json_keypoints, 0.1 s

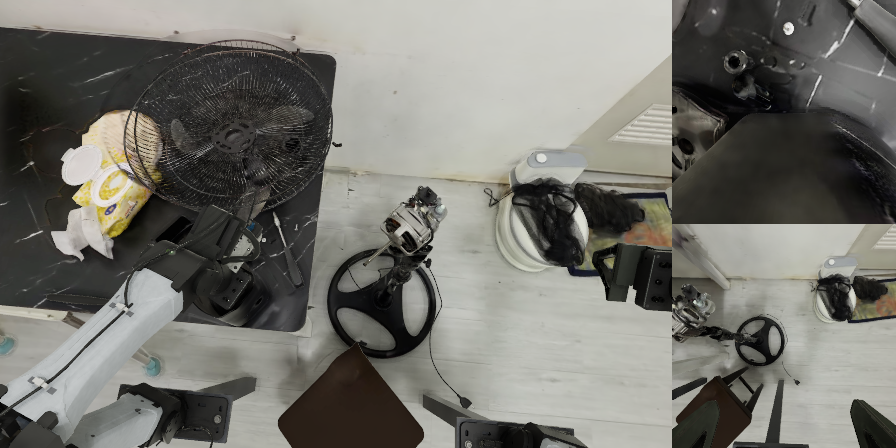R 277 -349 312, 47 3 -88, 3 -100 -2, 92. L 244 237 63, 13 3 -99, -47 -88 -9, 2. Camera 134 23 820, 30 3 -95, 9 -100 0
{"right": {"points": [221.1, -352.5, 418.0, 275.5, -293.2, 312.8, 278.8, -405.3, 311.1]}, "left": {"points": [228.8, 233.2, 181.8, 239.1, 227.2, 61.9, 249.3, 246.3, 63.8]}}

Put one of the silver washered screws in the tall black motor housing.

{"right": {"points": [221.0, -352.5, 418.2, 275.5, -293.2, 313.0, 278.8, -405.3, 311.3]}, "left": {"points": [228.2, 234.0, 182.5, 234.5, 220.4, 61.9, 252.8, 254.6, 65.2]}}
